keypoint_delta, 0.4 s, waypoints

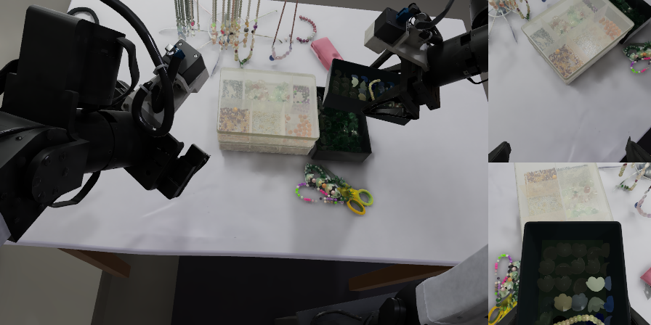R 241 425 333, -62 77 13, 22 1 98, 71. L -53 396 217, 43 76 48, 75 -1 -66, 91. Camera 571, 8 90 42, 100 -9 0

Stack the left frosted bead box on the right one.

R382502527514499481478497464 L500500500504500498497500503
